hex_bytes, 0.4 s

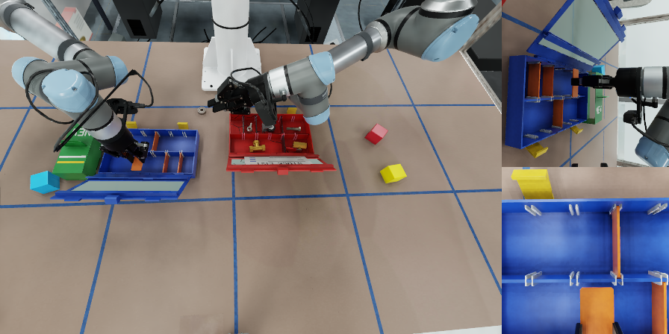R -341 634 313, 0 100 0, 100 0 1, 31. L -80 487 418, -90 42 -4, -42 -91 -2, 25. Camera 704, 4 91 42, 100 -5 0

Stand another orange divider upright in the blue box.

80D82C7E97E87FC850FE8800800800800800800B8D
